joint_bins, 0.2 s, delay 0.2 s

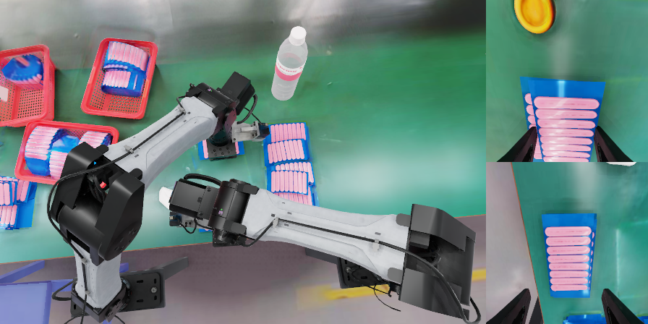R joints 68 112 82 -56 -1 -20, 141 44 59, 0 9 -100, 100 -5 0, 72. L joints -40 127 95 -57 -1 48, 331 43 12, 4 0 -100, -100 -5 -4, 58. Camera 101 12 700, 25 -2 -97, -10 -100 0

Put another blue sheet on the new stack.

117 102 105 133 121 119 194 128 129 130 125 128 128 136
